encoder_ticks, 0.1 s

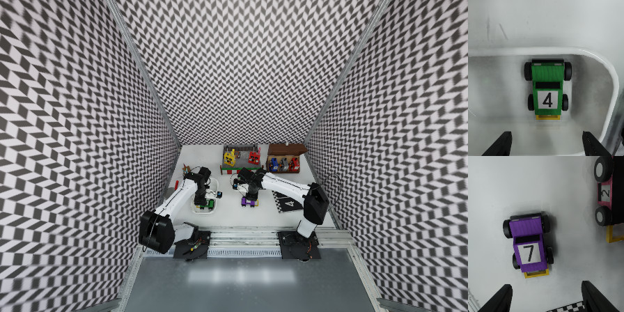R joints 51 101 80 -62 2 -29, 223 -34 109, 10 6 -99, 98 -16 9, 60. L joints -18 73 54 -71 -1 75, 189 250 110, 0 0 -100, -100 4 0, 63. Camera -112 59 896, 63 1 -77, 0 -100 -1
2630,3201,2962,1340,2075,1713,60,1849,2881,2668,1243,2034,2898,63

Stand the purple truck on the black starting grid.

2650,3246,3011,1281,2066,1694,61,1849,2881,2668,1243,2034,2898,64
